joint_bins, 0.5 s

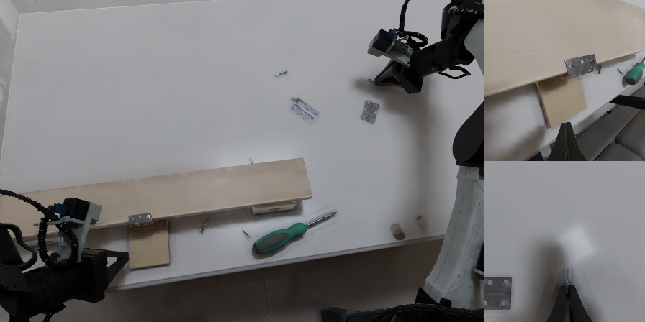R joints -21 154 136 -67 -30 -82, 524 -361 15, 26 44 -86, 88 -47 3, 5. L joints 30 68 26 -49 41 37, 177 223 57, 32 -58 -75, -22 -82 54, 0. Camera 97 58 641, 37 -10 -92, -12 -99 5

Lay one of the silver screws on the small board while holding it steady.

128 128 163 95 128 128 0 128 128 128 128 128 128 0
